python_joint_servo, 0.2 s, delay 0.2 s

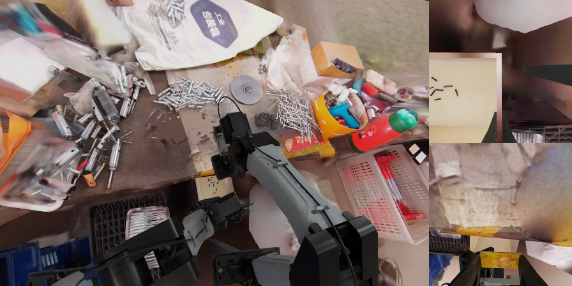R joints 12 97 60 -52 0 -3, 283 -169 52, 2 1 -100, 26 -97 0, 43. L joints -67 129 63 -2 6 14, 153 -171 -89, 4 -38 -93, -99 -13 1, 3. Camera 150 1 700, 31 -21 -93, -6 -98 20
right.servo_j([0.208, 1.694, 1.046, -0.900, -0.003, -0.049])
right.gripper.move(0.043)
left.servo_j([-1.165, 2.251, 1.098, -0.041, 0.113, 0.250])
left.gripper.move(0.003)

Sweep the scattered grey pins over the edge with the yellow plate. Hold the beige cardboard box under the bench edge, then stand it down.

right.servo_j([0.144, 1.907, 1.242, -0.895, -0.003, -0.067])
right.gripper.move(0.033)
left.servo_j([-1.171, 2.289, 1.175, -0.073, 0.111, 0.245])
left.gripper.move(0.000)
